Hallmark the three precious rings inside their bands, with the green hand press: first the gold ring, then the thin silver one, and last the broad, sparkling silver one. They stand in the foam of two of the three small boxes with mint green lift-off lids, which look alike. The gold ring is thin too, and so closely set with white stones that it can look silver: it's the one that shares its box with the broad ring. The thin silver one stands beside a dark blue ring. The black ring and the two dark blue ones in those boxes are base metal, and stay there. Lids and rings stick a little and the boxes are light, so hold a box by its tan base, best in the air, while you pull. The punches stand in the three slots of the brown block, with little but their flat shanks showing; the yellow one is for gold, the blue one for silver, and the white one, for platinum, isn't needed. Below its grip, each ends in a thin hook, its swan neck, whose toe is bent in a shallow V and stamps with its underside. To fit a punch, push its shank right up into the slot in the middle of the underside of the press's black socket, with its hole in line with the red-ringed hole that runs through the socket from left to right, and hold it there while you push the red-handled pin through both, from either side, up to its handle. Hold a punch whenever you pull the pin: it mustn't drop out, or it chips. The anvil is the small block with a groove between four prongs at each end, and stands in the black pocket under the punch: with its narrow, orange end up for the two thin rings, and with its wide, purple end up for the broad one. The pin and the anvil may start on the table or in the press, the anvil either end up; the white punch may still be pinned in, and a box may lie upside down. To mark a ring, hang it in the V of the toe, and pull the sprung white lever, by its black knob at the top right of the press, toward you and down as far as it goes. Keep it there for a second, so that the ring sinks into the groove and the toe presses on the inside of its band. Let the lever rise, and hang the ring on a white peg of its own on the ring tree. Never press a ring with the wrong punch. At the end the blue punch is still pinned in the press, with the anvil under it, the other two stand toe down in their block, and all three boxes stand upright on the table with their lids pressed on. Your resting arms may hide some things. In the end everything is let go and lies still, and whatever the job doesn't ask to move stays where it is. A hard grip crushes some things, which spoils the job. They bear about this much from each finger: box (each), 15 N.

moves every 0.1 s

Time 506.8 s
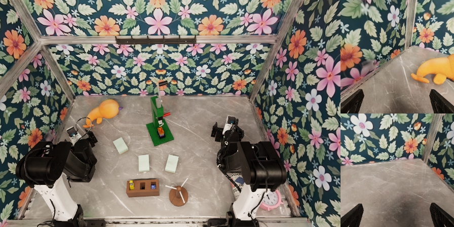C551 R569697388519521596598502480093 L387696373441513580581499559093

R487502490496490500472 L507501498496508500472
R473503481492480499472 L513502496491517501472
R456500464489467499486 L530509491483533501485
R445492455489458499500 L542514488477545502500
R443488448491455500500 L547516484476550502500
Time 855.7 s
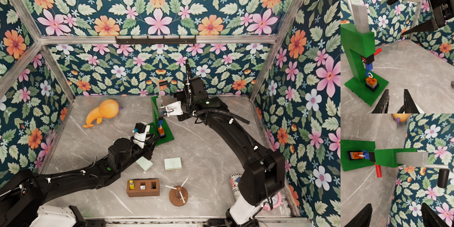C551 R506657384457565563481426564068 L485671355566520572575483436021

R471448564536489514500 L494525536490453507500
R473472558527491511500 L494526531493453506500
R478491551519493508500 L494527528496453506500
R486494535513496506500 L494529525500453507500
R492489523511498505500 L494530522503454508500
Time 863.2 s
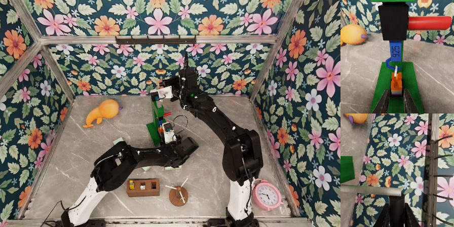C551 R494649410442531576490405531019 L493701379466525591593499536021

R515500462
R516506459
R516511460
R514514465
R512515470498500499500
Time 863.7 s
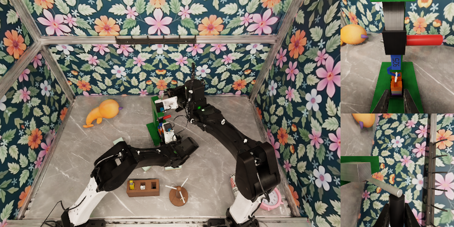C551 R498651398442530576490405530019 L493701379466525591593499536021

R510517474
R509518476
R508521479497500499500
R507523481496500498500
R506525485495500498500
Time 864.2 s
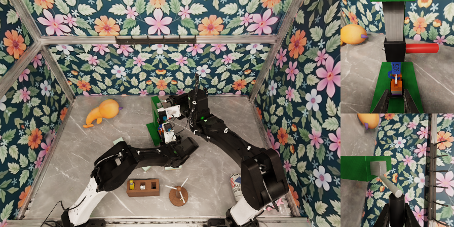C551 R501656392442528577491404528019 L493701379466525591593499536021

R505529487494500497500
R504526489493500497500
R503525490492500496500
R503524491491500496500
R503524491491500496500
R503524491491500496500
R503524491491500496500
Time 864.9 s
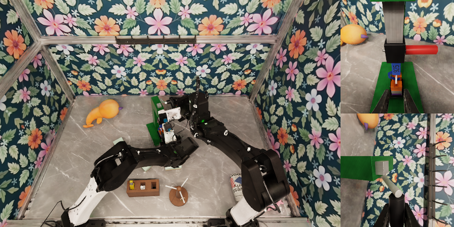C551 R501657391442526577492404526019 L493701379466525591593499536021

R503524491491500496500
R502522492492500496500
R502519494493500497500
R501515496494500497500
R500512498496500498500
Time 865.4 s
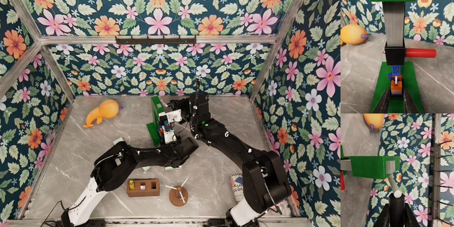C551 R502660389442529576490405529019 L493701379466525591593499536021

R500510499497500498500
R500510499497500498500
R500510499497500498500
R500509499497500498500
R500509499497500498500
R500509499497500498500
R500509499497500498500
R500509499497500499500
R500509499497500498500
R500509499497500498500
R500509499497500499500
R500509499497500498500
R500509499497500498500
R500509499497500498500
R500509499497500498500
R500509499497500498500
R500509499497500498500
R500509499497500498500
R500509499497500498500
R500504499497500499500
R500498499497500499500
R499495501496500498500
R498491503497500498500
R495483511498499499500
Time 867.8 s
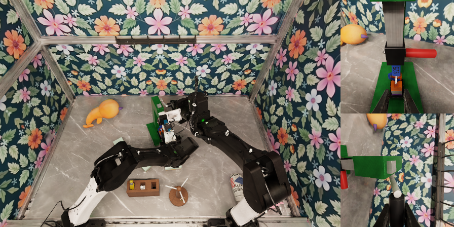C551 R502660389443535575488407535019 L493701379466525591593499536021

R492475519499499499500
R487470530
R484468538504499501500
R482475543505499502500
R481483544505499502500
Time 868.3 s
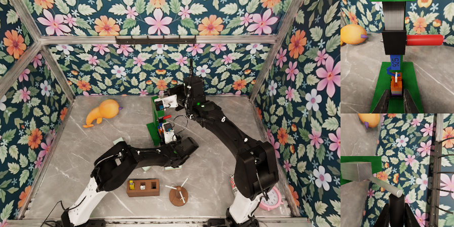C551 R498650400444536574488408536019 L493701379466525591593499536021

R482490542504499501500
R484495539504499501500
R489497526503499501500
R494498514503498501500
R497498506
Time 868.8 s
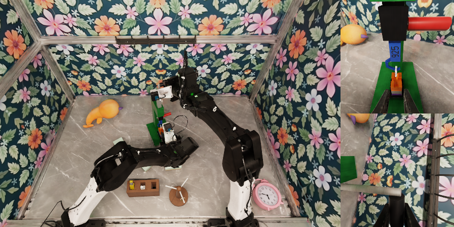C551 R494649410444534575489407534019 L493701379466525591593499536021

R497497505
R498497505
R498497505
R498497505
R498497504
R499497503
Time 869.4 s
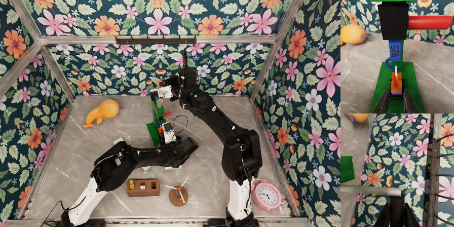C551 R493649411444534576489406534019 L493701379466525591593499536021

R499497501
R498498500
R497498500
R497498500
R498498500
R498498500
R499498500
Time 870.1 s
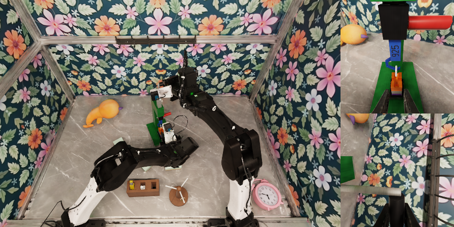C551 R493649411443534575489407534019 L493701379466525591593499536021

R499498500
R499498500
hold
hold
R500498501501500500521 L497498507
R500498501501501500521 L493497514500501499500
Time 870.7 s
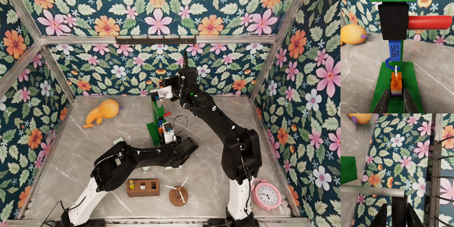C551 R493651411442535574487407534033 L493700379466525591594498535021

R500496501501502501514 L493498517
R503487500502503502500 L491499518
R508484492502503502500 L490499518
R513481485502502502500 L491501516
R518479479502502502500 L493502510
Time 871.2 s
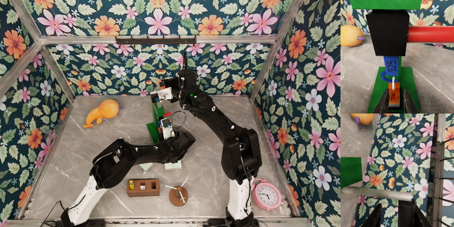C551 R493652410442535573486407534040 L492700385467525591594497535021

R521477476501503502500 L495503506
R516478481501502502500 L496503503
R512481489502502502500 L495503502
R509484495502502502500 L495504502
R507478497504502503500 L495504502
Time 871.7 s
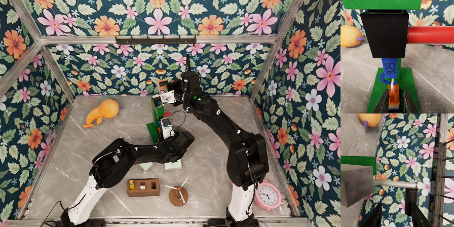C551 R496652405442539572485409537040 L492700385468525591594497534021

R507476498506502503500 L495502502
R507475499506502503500 L496501502
R506475499506502503500 L498500501
R505474500506502504500
R502478500506502503500
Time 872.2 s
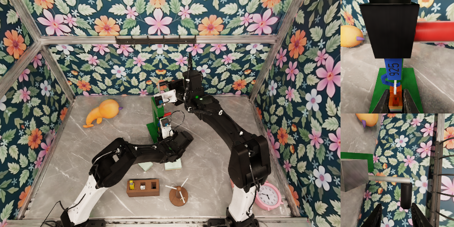C551 R497649404442537573486408536040 L490701386467525591594498534021

R501485501504501502500
R500494502
R499499502
R499500502
R499501502
R499500502
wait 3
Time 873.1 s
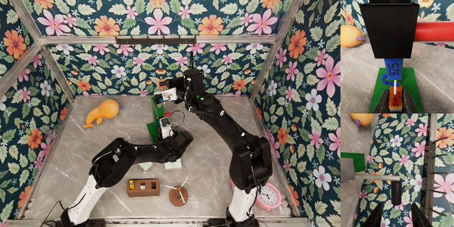C551 R497646404442534574488407533040 L490701386467525591594498534021

R499501502
R499503501
R499504501
R500505501
R500505501 L500499499501500500495
R500505501 L500499499501500500495
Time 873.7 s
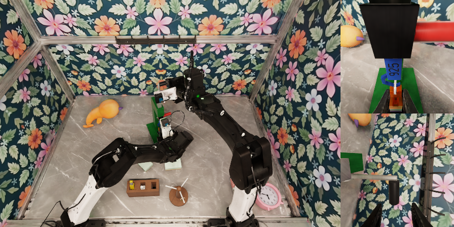C551 R497645404442533574488406533040 L490701386467525591594498534018

R499504501 L500499499501500500491
R499504501 L500498500500500500492
R500503500 L500498500500500500494
L500498500500500500495
L501498500500500500495
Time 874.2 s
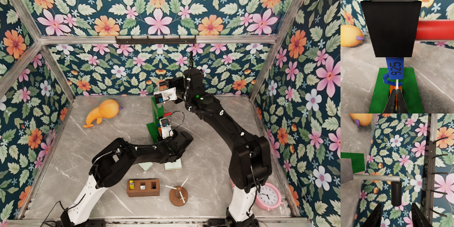C551 R497646404442534574488407533040 L490701386467525591594498534002

hold
hold
hold
L500498500
L500498500500500500505
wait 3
L500495500
L500492501
L500492501
L501492501
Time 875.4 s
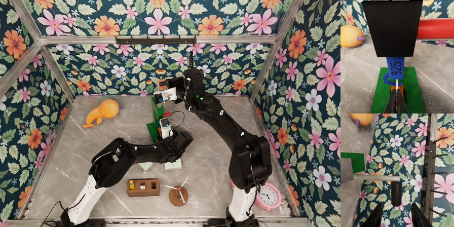C551 R497646404442534574488407533040 L490701386467526591594500534002

L502492502
L502492502
L502492502
L502492502
L502493502
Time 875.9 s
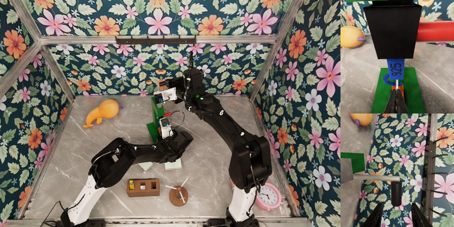C551 R497646404442534574488407533040 L490701386467526591594499534002

L502494502
L502496501
hold
hold
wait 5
L504501502
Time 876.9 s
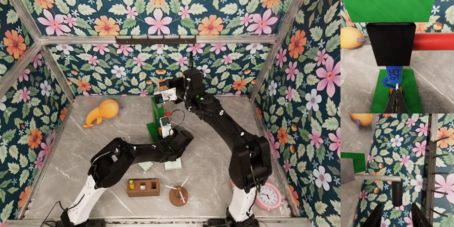C551 R497647404442534574488407534040 L490699386467525591594498534002

L508500504
L511501505
L510507504
L508515502498499504500
L508517503498498504500
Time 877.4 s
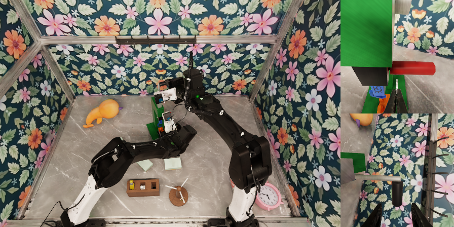C551 R497647404442534574488407534040 L495692389469524592594491533002

L504524498497498506500
L500529493496498508500
L500530482495497508500
L503527474496497508500
L505523464495499509500
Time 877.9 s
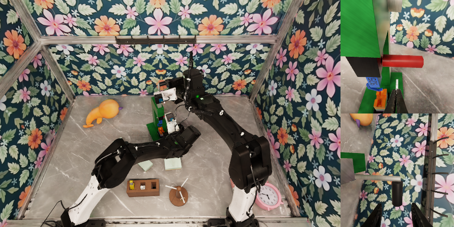C551 R497647404442534574488407534040 L498693386469526592594492534002

L503521457494500510500
L494515447491503512500
L485506440489505512500
L479495433489507512500
L481486431489509510500
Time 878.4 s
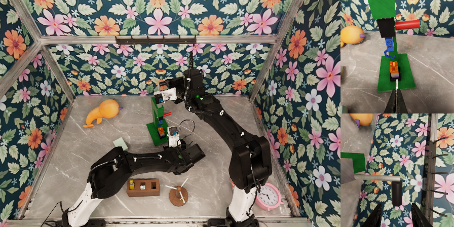C551 R497646404442534574488407534040 L499693365474532591596505526002

L484486430489510509500
L483493429488511510500
L480500430488511512500
L476503430489512513500
L476505431491513512500
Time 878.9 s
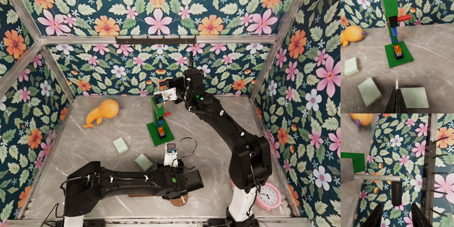C551 R497646404442534574488407533040 L497684337489540591599511507002

L476506432492513511500
L479513435493514511500
L480520438495515512500
L483525451496512512500
L486525463497510511500
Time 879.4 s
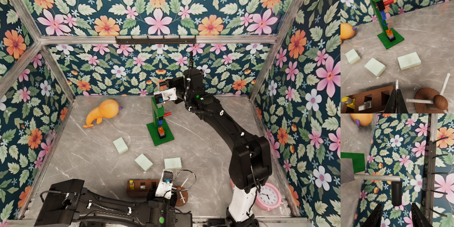C551 R497646404442534574488407533040 L494686313506546589597516485002

L490522481498506509500
L490521492499504508500
L489519504500502507500
L487518511500500507500
L487514510500500507500
